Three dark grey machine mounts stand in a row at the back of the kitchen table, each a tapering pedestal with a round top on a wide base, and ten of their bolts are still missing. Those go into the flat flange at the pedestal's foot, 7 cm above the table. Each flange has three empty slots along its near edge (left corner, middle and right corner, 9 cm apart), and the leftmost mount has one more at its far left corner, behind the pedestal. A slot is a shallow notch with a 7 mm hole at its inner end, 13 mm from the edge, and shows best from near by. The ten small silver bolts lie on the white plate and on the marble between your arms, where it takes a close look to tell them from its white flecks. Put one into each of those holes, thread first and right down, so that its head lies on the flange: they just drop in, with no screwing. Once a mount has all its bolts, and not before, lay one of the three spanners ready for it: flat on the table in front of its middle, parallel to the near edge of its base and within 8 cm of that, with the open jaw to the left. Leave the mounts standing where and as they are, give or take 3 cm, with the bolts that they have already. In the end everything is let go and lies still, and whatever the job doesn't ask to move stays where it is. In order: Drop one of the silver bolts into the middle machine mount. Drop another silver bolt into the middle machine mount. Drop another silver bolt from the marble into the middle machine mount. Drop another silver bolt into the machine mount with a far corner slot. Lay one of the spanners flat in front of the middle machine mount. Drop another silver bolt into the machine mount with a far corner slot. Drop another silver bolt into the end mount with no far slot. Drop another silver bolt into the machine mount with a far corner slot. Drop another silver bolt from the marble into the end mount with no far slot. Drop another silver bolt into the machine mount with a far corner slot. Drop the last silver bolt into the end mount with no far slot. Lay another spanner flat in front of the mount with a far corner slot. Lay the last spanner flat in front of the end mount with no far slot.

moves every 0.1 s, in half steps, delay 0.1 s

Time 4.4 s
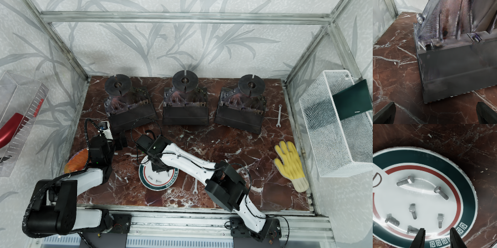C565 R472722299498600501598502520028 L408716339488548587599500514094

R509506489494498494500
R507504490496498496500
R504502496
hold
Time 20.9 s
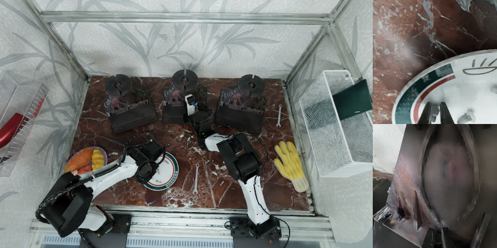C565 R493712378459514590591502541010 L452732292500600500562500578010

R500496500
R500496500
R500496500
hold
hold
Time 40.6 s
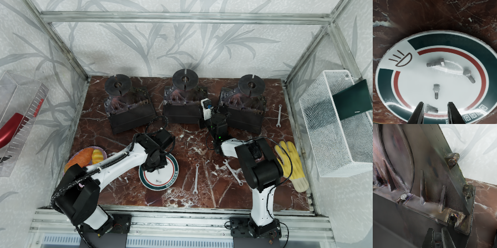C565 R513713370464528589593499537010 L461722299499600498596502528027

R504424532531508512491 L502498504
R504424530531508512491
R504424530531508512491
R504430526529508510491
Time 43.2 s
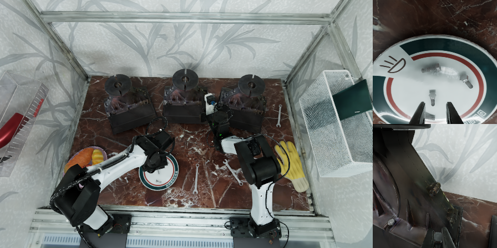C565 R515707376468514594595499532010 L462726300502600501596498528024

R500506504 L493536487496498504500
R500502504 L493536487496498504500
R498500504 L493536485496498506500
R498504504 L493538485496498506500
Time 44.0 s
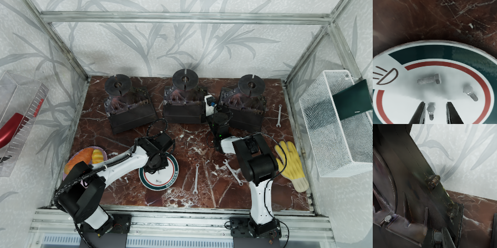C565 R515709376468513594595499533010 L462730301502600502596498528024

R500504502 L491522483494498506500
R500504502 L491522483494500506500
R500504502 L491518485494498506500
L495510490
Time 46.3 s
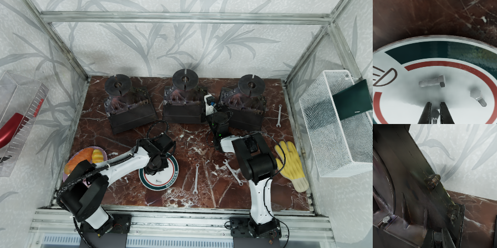C565 R515710377467513593594499533010 L461732299500600500596500528010

R504506504
R502502504
R500494504
R498490504
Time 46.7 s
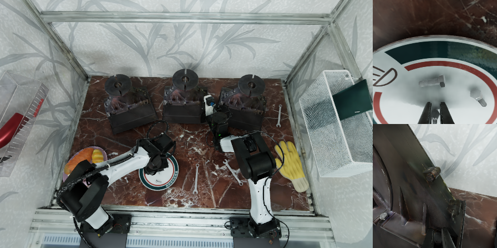C565 R515712378467515593594499533010 L461732299500600500596500528010

R500494502
R500494500
R500494500
R500494500
R500494500
R500494500
R500494500
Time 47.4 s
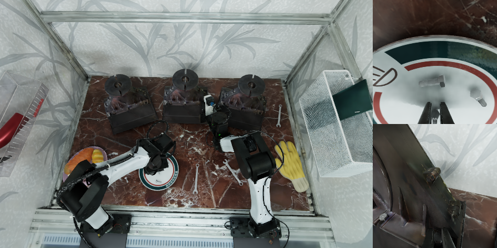C565 R515712378467515593594499533010 L461732299500600500596500528010

R500494500
R500494500
R500494500
R500494500
R500494500
R500494500
R500496500
R500496500502500500514 L500480498
R500496500502500500509 L500460498
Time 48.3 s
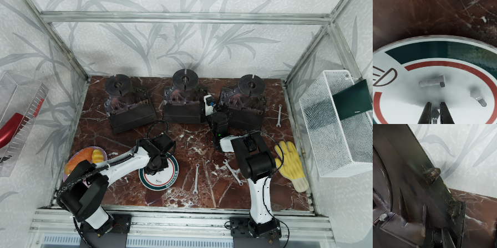C565 R515712378467514593594499533011 L461732299500600500596500528010

R500492498502500500507 L500444498
R500490496 L504428504
R505482484 L505418516522504498491
R508472473 L500414524540506499491
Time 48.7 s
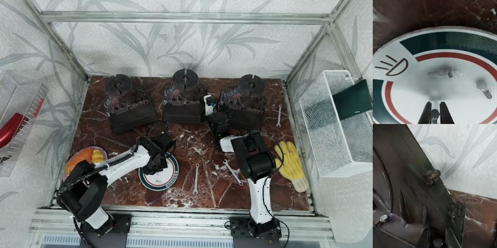C565 R515712378467514593594499533019 L460729298496600496596505528010

R518468449487498491500 L483406545556506502491
R523462432473496484500 L465408560564506503491
R528458422465496481500 L452418579564504505491
R528466418463496479500 L445422590562504505491
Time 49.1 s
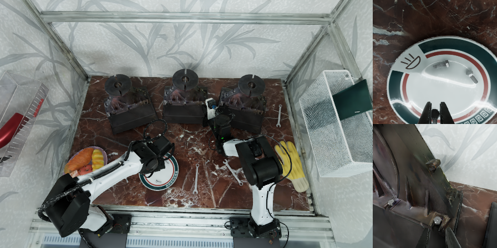C565 R518708369467524591594498534019 L456719301494598518597501524010

R526496422463496479500 L451428589556504504491
R529528414458496477505 L453430591554504502491
R531540408456494477505 L453428591554506502491
R536534400456494477500 L449426594556506502491
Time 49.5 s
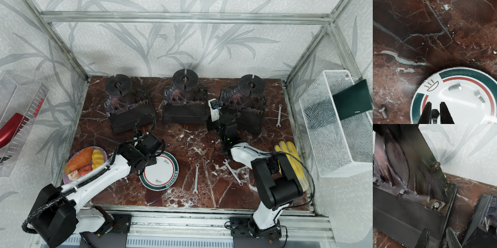C565 R522706359469540586593495536023 L447715310490593535597501524010

R538520399459494479500 L446424598558508502491
R536518396461496479500 L446422600558508502491
R536526392459496479500 L448420604558508502491
R529528412467496483500 L465424588550508500491
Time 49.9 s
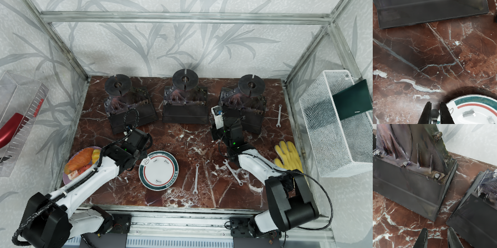C565 R527706346471555578592493539023 L436712320488586550598501522010

R531532410467496483500 L467424588552508500491
R533532404465496481500 L463422589554510500491
R538530393463496481500 L451418597558508502491
R533518412471496484500 L465418586552508500491
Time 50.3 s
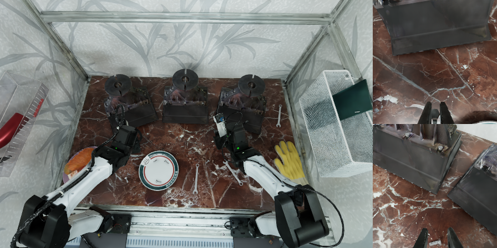C565 R531709335474567570591492541023 L428711328486578561598501521010

R535524410469496484505 L471414588556510500491
R537532405465496481505 L469414592558512498491
R541536389461496479500 L455418597560510501491
R533528408469496484500 L470422582552510500491
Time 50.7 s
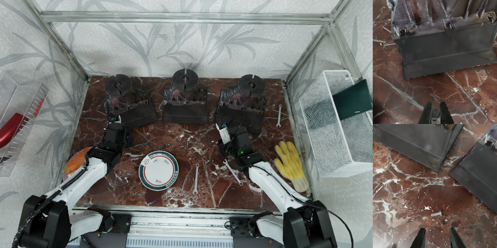C565 R535711324477576561589492544027 L420709337486568572598500519010

R535530408467496481500 L476422584554512502491
R537536403463496481500 L471420588560512503491
R540538397461496479500 L461422589562510503491
R544540395462496477500 L457424589566510505491
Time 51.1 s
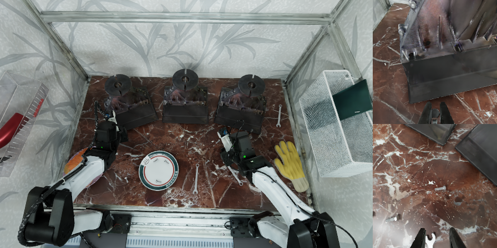C565 R538714314481585550588492547027 L413710345487558580599499517010

R542540399462496477500 L465416588570512507491
R539538407464498477500 L472410582572512507491
R532528426471498482500 L483402565562510507491
R529526438473498484500 L490398555564510507491
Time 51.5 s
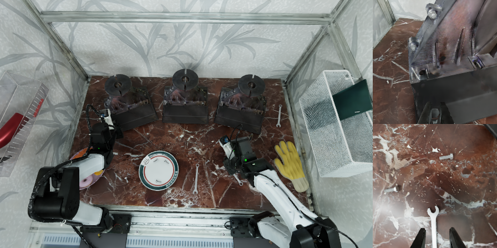C565 R542719305487592537587492549027 L407714353488546588599499514010

R526526444475498484500 L490398551566510507491
R524528448475498484500 L487414545562508507491
R524530450475496484500 L485420539556506506491
R521524455479498486500 L491406533552506506491
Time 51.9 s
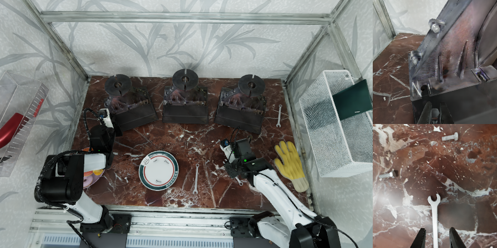C565 R544722301491595530586493550027 L406715357490533594599498511010

R519520459481498487500 L492402531548504506491
R517518461481498487500 L490408527540504505491
R519520461481498487500 L486422525534502505491
R517518461481496487500 L484430525530502504491
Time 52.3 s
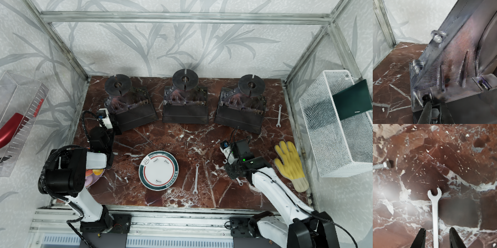C565 R545724299494597525586493550027 L405713359491526596599498510010

R515512465483496489500 L486432527528502504491
R513508467485496489500 L492428525528502504491
R510504471489498491500 L494420526530502504491
R510500475491498491500 L496418526530502504491
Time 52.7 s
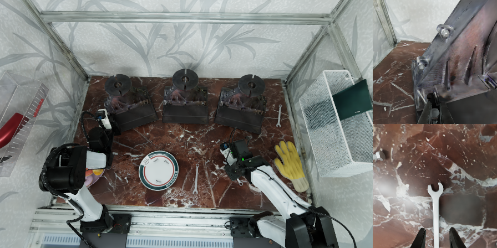C565 R546726298495598521586493551027 L404714359490526596599498510010

R510500475490498493500 L496418526530502504491
R510500475490498493500 L496418526530502504491
R508498479492498493500 L496418526530502504491
R505498484494498496500 L496424522528502504491
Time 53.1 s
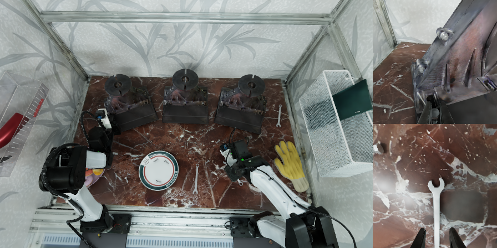C565 R547726296498598518585493552027 L403711361491522597600498510010

R503496492 L497444512520502504491
R502494498 L498458506516502501491
R500494504 L500466504512500501491
R500494506 L500480500506500500491
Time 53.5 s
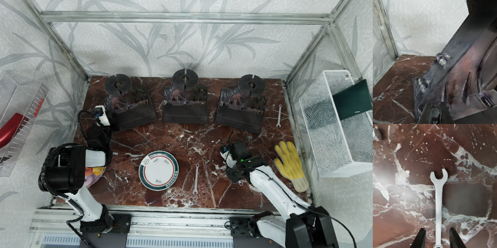C565 R547726294499599516585493552027 L403705362491514599600499509010

R500496506 L500490498
R500496506
R500498504 L500508498
L500512498
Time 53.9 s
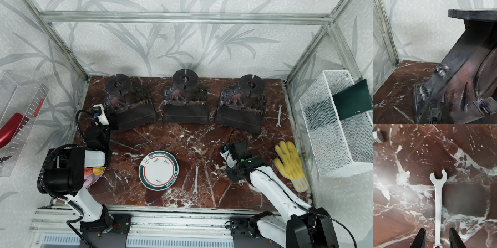C565 R547726295499599517585492553027 L403703362491511599600499509010

L500512498
L500512498
L500512498
L500510498
L500510498
L500508498
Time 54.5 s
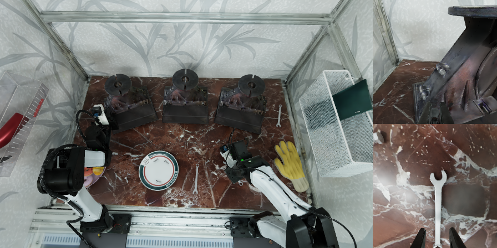C565 R547726295499599517585492553027 L403704362491513599600499509010

L500504498
L500504498
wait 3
R500510504 L496506502
R501520508500502500500 L490510505
R501520508 L490510505
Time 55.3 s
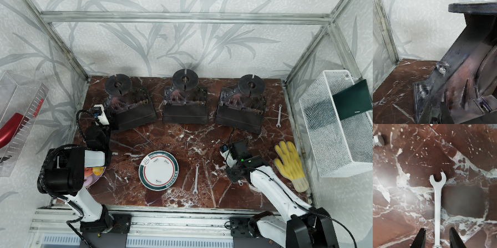C565 R546725296498598519585492552027 L403704362491513599600499509010

R502530500 L490516505
R504534494 L496522506
R505538490 L497524508
R505534486494502498500 L497516508
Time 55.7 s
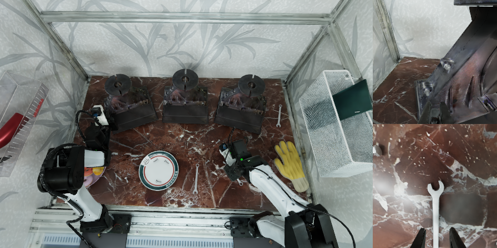C565 R546728297498598520585491552027 L402707362491515598600499510010

R505532488494502498500 L495510508
R505532488494502498500 L495508508
R505536488494500498500 L496512506
R507532486492500497500 L498510506
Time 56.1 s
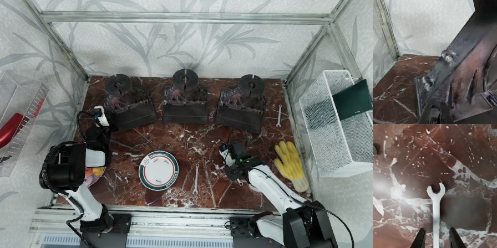C565 R546730298497598521585491552027 L401709362491515598600499510010

R507526486492502497500 L498504506
R505520486494502498500 L498500506
R505518486494502498500 L498500506
R505518484492500497500 L498502506
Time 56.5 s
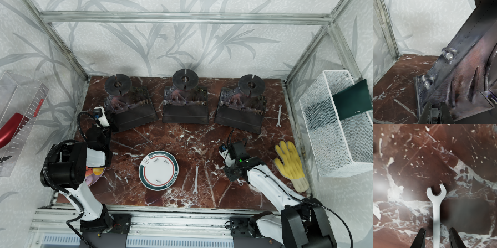C565 R546731298497598521585491552027 L401709362491514599600498509010

R507518485492502497500 L498502506
R505516484492500497500 L500500504
R505512488
R502506494
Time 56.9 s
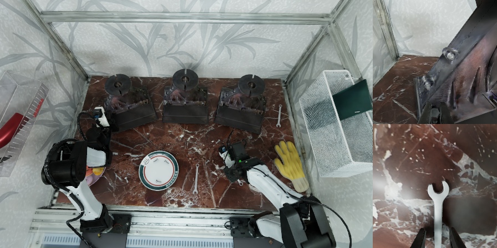C565 R547733296498598518585492552027 L401710363491513599600498509010

hold
hold
R500502500500500500486 L500502504
R500502500500500500486 L498506506
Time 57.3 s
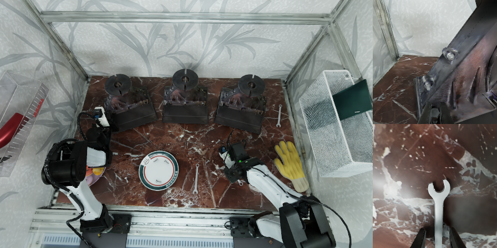C565 R547733296498598518585492552022 L401710363491513599600499509010

R500502500500500500478 L498506506
R500502500500500500486 L498508504
R500500500500500500492 L498508502
R500500500500500500493 L498508504
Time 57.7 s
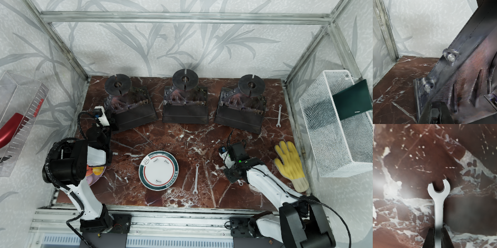C565 R547733296498598518585492552008 L401710364491513599600499509010

R500500500500500500493 L498510502
L500512500
L500512498
L500504498
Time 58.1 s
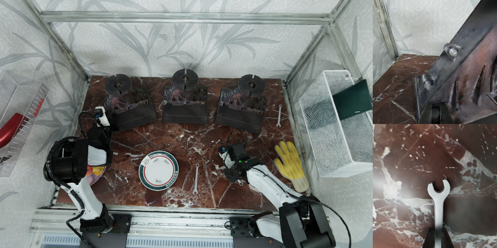C565 R547733296498598518585492552008 L401712364491514599600499509010

hold
hold
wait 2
R500478500 L500498498500500500514
R500456500 L500500498500500500509
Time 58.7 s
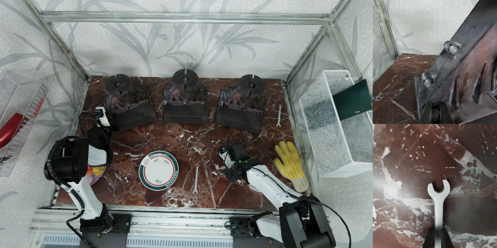C565 R547733296498598518585492552008 L401712364491514599600499509011

R479444510500486500492 L500496496500500500507
R458434525504472500492 L500492494
R439442541504462502492 L501484484
R426458545500458502492 L502476474
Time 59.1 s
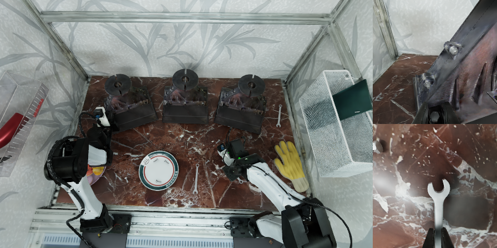C565 R543726299497598519580491559008 L401712364491514599600499509019

R437474535498464500492 L502472472
R435480537498466500492 L502472474492498497500
R431478543498466502492 L502484474480496494500
R424478552500466504492 L502494470471494492500
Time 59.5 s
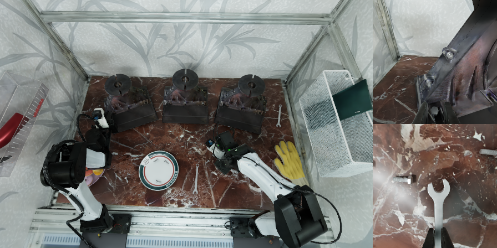C565 R534724306496599517569491572008 L401707361491514599600499509019

R422478556500466504492 L505506460463492489500
R422480552500466504493 L508522452457490487500
R420482552498464504492 L508536442453488486500
R441486534498472504493 L510540453461490489500
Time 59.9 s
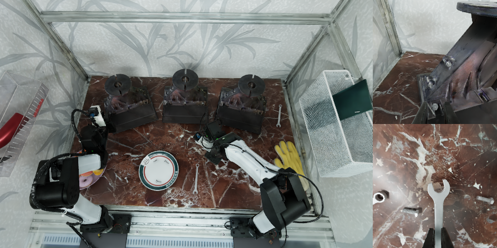C565 R522723316493598516557490581008 L402703357490526596599496512019

R443488534498472504493 L510542445461490489500
R439488537498472504492 L511542437459488487500
R426488551498468504493 L513534429457488487500
R420492556498464504493 L518526419457486487505
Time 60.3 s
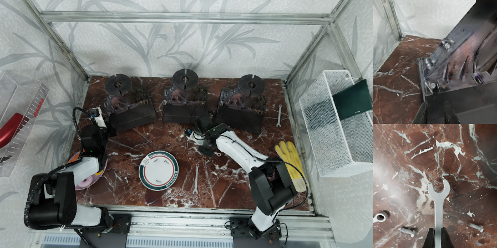C565 R514723324491598516547491588008 L404704350489540591599494515019

R422496552496462502493 L519532411453486486505
R433496543496466502493 L517536413453486488500
R437502539494464502493 L517538405451486488500
R439504537494462502493 L520536399449484488500
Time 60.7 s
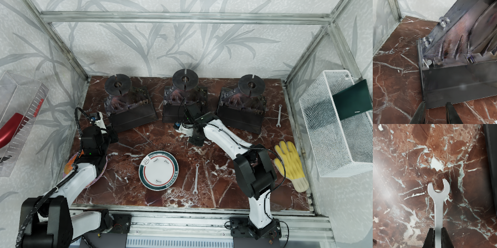C565 R504724335488598515533490594008 L408706339489556582598491519023

R448504530494466502493 L517528411457484491500
R454508527494466502493 L517524409457484491500
R460512521494466502492 L517526403455482491500
R465508517494468502493 L515524409458484493500
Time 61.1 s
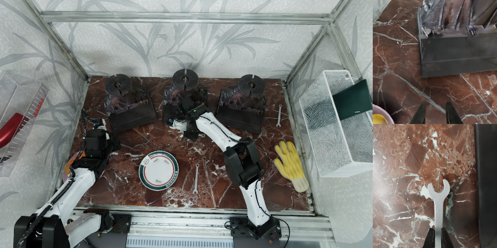C565 R497727343487598513519490598008 L412709328490571570596490525023

R471514514494470504493 L517522403458484493500
R477514510494470502493 L516524397456482493500
R481512509494474504493 L513520407460484495500
R486510503494482504493 L513520405458482495505
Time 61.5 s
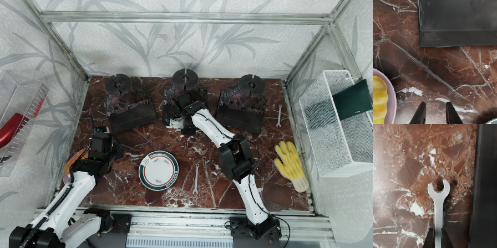C565 R494730347485598511507490599008 L417712316492583556595490529023

R488508493494488504493 L514524401454482495505
R491502491494492504493 L509518414460484495500
R490502493496494504493 L509520412458484495500
R490504493496496504493 L510522417458484493500
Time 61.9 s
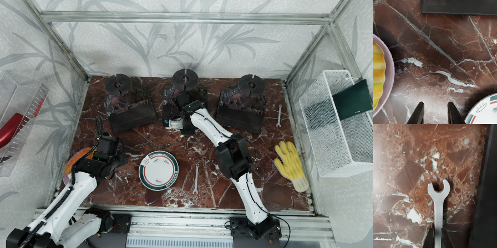C565 R493732347485598509503491600008 L420715307492591540593492536027

R490504493496496504493 L514522421460486493500
R490504493496498504493 L511524429460486495500
R492506493494498504493 L509522434462488495500
R492508493494498504493 L506518442466488495500
